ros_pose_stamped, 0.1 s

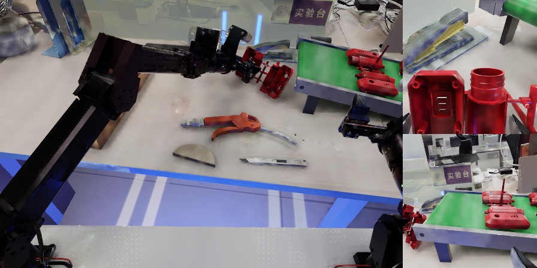R 241 -326 163, 99 -11 -1, -11 -99 -9, 88. L 577 -131 43, 52 -78 -35, -82 -57 5, 81. Camera -143 -15 491, 69 3 -73, 2 -100 -2
right_pose: {position: {x: 0.2414, y: -0.3262, z: 0.1635}, orientation: {x: 0.707, y: -0.071, z: 0.703, w: 0.006}}
right_gripper: {position: 0.0878}
left_pose: {position: {x: 0.5766, y: -0.1311, z: 0.0434}, orientation: {x: 0.734, y: -0.368, z: 0.496, w: 0.281}}
left_gripper: {position: 0.0810}

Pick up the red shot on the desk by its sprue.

right_pose: {position: {x: 0.2414, y: -0.3262, z: 0.1636}, orientation: {x: 0.707, y: -0.071, z: 0.703, w: 0.006}}
left_pose: {position: {x: 0.5765, y: -0.1310, z: 0.0429}, orientation: {x: 0.735, y: -0.368, z: 0.495, w: 0.281}}
left_gripper: {position: 0.0814}
